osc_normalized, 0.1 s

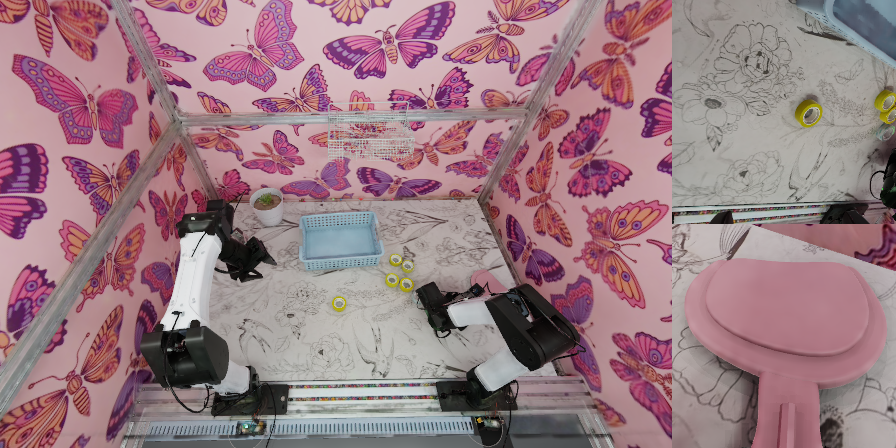R 250 -359 20, 43 -77 -48, -86 -50 3, 33. L 276 258 233, 15 -44 -89, 48 -75 45, 51. Camera -120 63 895, 64 0 -77, -1 -100 -1

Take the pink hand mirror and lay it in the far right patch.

[-0.002, -0.002, -0.015, 0.000, 0.000, 0.000, 0.40, 0.000, 0.000, 0.000, 0.000, 0.000, 0.000, -0.13]
